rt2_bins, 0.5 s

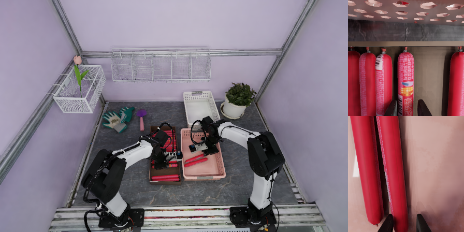R 308 -117 24, -7 18 -98, 97 25 -3, 28. L 239 100 28, 0 -33 -94, -100 -5 2, 25. Camera -113 67 870, 64 -1 -77, -2 -100 0

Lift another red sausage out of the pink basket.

0 128 126 137 131 122 127 180 130 121 145 122 142 138 189
